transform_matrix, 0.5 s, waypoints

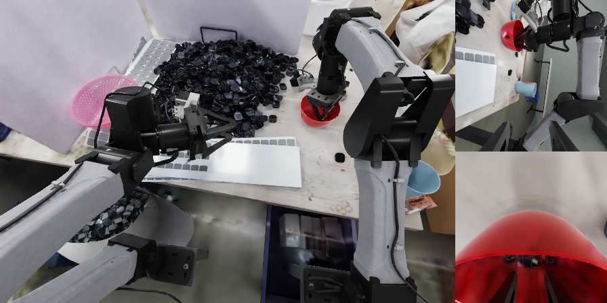R 456 -191 41, -16 -16 -97, 78 -63 -2, 31. L 279 65 188, 39 -88 -27, 13 -24 96, 44. Camera 56 5 553, 43 13 -90, 13 -99 -8
right matrix: 0.610 0.777 -0.158 0.456 0.761 -0.629 -0.157 -0.191 -0.221 -0.025 -0.975 0.041; gripper: 0.031
left matrix: 0.910 0.129 0.394 0.279 0.415 -0.242 -0.877 0.065 -0.018 0.962 -0.274 0.188; gripper: 0.044

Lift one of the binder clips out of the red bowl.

right matrix: 0.609 0.769 -0.192 0.446 0.754 -0.637 -0.160 -0.196 -0.246 -0.047 -0.968 0.035; gripper: 0.032
left matrix: 0.910 0.131 0.394 0.279 0.414 -0.241 -0.878 0.065 -0.020 0.962 -0.274 0.187
